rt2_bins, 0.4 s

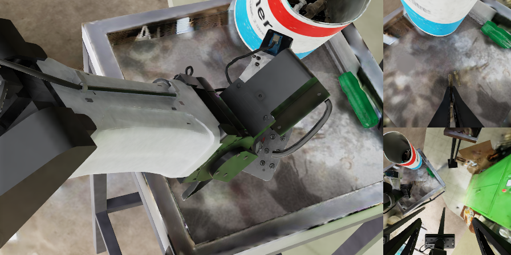R 276 -270 302, 48 0 -88, 2 -100 1, 95. L 381 -23 26, 57 -12 -81, -16 -99 4, 6. Camera -7 16 692, 49 3 -87, 27 -96 12

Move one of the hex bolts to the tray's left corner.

0 128 128 128 128 128 128 0 102 130 142 130 131 82 255
